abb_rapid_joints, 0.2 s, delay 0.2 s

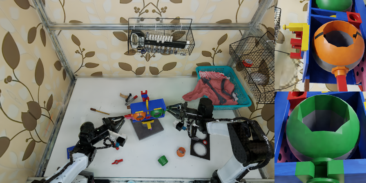R joints 8 97 38 45 -62 -95, 353 -102 161, 32 94 -10, 16 5 99, 16. L joints -10 56 12 36 40 86, 270 143 190, 63 -77 -10, -18 -2 -98, 20. Camera -120 54 893, 63 2 -78, 1 -100 -2
T_ROB_R: MoveAbsJ [8.4,97.3,37.8,45.3,-61.9,-95.4], vmax, fine, tool0;
T_ROB_R: g_MoveTo 16.4;
T_ROB_L: MoveAbsJ [-9.6,56.4,12.0,36.0,39.7,86.0], vmax, fine, tool0;
T_ROB_L: g_MoveTo 20.4;

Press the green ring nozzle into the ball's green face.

T_ROB_R: g_MoveTo 13.3;
T_ROB_L: MoveAbsJ [-29.3,54.7,38.4,-32.4,32.2,89.1], vmax, fine, tool0;
T_ROB_L: g_MoveTo 20.7;
